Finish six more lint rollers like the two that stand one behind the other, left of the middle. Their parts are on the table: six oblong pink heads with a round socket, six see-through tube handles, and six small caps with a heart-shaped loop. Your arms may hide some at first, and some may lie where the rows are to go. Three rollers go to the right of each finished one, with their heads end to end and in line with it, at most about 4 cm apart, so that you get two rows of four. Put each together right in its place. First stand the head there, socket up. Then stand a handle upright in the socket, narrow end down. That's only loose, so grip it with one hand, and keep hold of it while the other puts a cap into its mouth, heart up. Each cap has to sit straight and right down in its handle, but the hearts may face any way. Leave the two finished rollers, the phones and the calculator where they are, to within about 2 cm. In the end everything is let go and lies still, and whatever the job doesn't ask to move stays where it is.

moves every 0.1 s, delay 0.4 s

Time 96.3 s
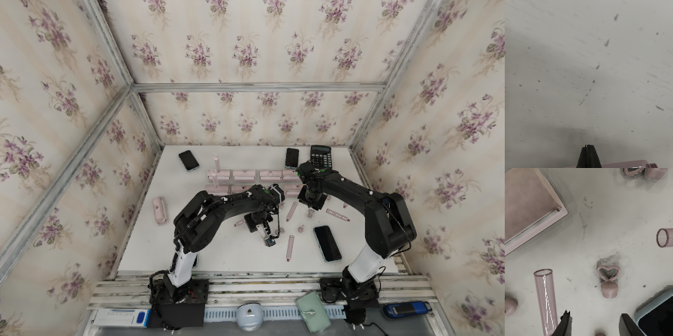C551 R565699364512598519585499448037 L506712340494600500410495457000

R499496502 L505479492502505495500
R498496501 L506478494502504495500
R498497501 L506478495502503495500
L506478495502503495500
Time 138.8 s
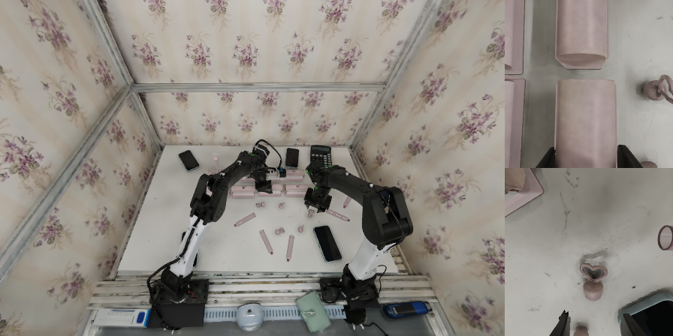C551 R569704362499600500590501455040 L524707389548588500500500400046

L498513497
L498511497
L498510497
L498507499
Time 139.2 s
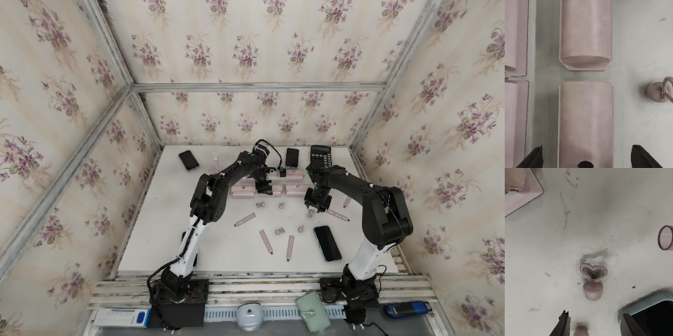C551 R569704362499600500590501455040 L524707390549587501501501400068

L499506499
L501487502503500499500
L502471503506500497500
L502464503507500497500
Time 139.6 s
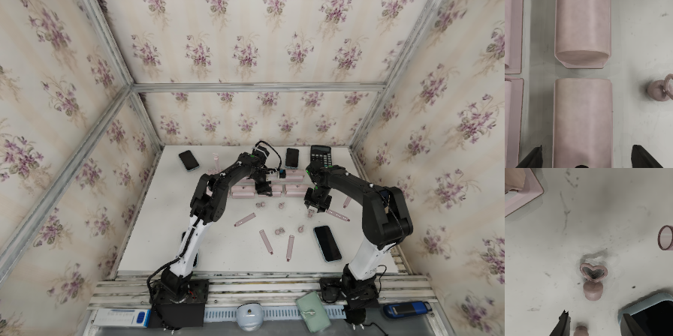C551 R569704362499600500590501455040 L524709389548588500501500400068

L503458503508500496500
L504456503508500496500
L504459502508500496500
L498459497503497500500
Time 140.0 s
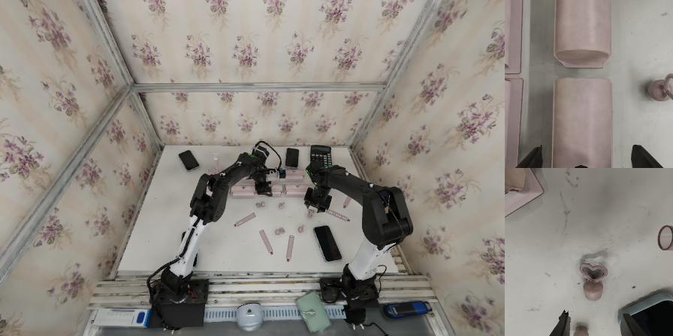C551 R569704362499600500590501455040 L524708389549587501501501400068

L493456493500494504500
L484456483496490509495
L477458474493486513495
L479467472493488511492
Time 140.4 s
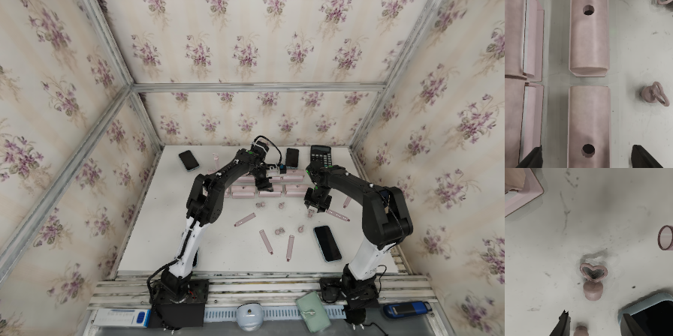C551 R569704362499600500590501455040 L524699390551586506501506400068

L478477468492487513490
L475486465491485515490
L478493470492487513495
L475499467492486515491
